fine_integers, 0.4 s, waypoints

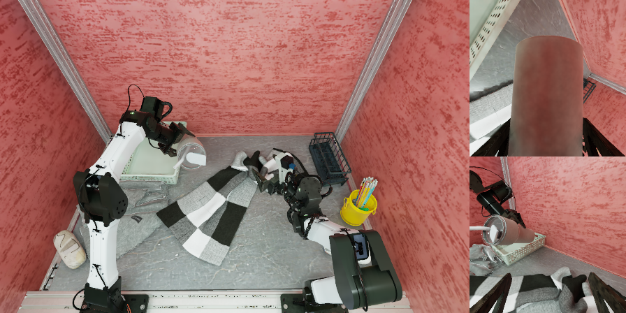R 376 -166 245, 79 61 7, 61 -79 1, 94. L 503 119 207, 30 -57 -77, 52 -58 63, 81. Camera -130 -65 887, 64 0 -76, 0 -100 0
37580,-16641,24454,-17623,-6122,-19025,9440,50315,11855,20687,23143,8074,1302,8095

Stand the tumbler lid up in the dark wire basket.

37323,-9158,26154,-15025,-8721,-17952,9440,42679,6645,24376,19761,10513,-5230,6580
